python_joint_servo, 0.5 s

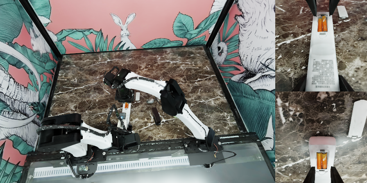R joints 56 139 127 -77 3 64, 270 85 55, 3 -2 -100, -15 -99 1, 23. L joints -84 86 20 -5 -52 -65, 150 103 13, 79 -13 -59, -16 -99 0, 48. Camera -155 38 853, 52 -3 -85, -8 -100 -2
right.servo_j([0.977, 2.426, 2.212, -1.344, 0.046, 1.126])
right.gripper.move(0.023)
left.servo_j([-1.466, 1.494, 0.347, -0.080, -0.914, -1.139])
left.gripper.move(0.048)

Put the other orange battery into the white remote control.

right.servo_j([0.974, 2.425, 2.213, -1.336, 0.063, 1.127])
right.gripper.move(0.024)
left.servo_j([-1.452, 1.483, 0.344, -0.080, -0.906, -1.122])
left.gripper.move(0.005)
